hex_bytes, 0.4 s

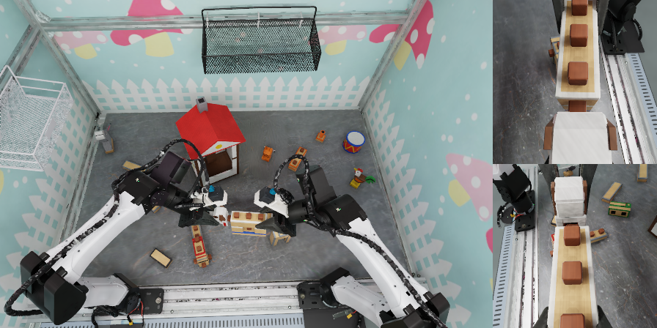R 51 753 273, -82 57 1, 10 13 99, 31. L -73 763 281, 74 66 -14, -6 -14 -99, 25. Camera 986, 1 86 51, 100 -2 0

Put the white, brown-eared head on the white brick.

83B80380880D8367D8FFF8628058147DC854853FFF
